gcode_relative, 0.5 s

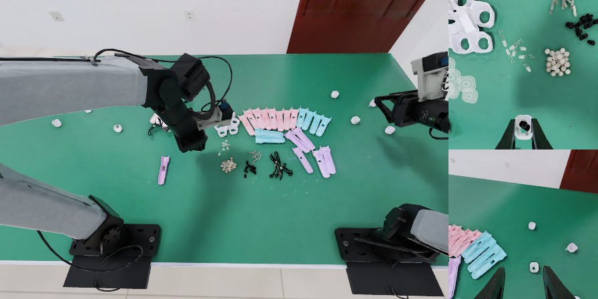R 324 -358 147, 85 26 -45, 29 -96 -1, 42. L 227 124 74, 10 -23 -97, -91 -41 0, 18. Camera -68 43 522, 53 3 -85, 2 -100 -2

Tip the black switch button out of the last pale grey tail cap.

T1 G91 G1 X0.0 Y0.0 Z0.0 A0.0 B0.0 C0.0 S43.4
T2 G91 G1 X-0.1 Y0.5 Z-0.3 A0.0 B0.0 C0.0 S15.0
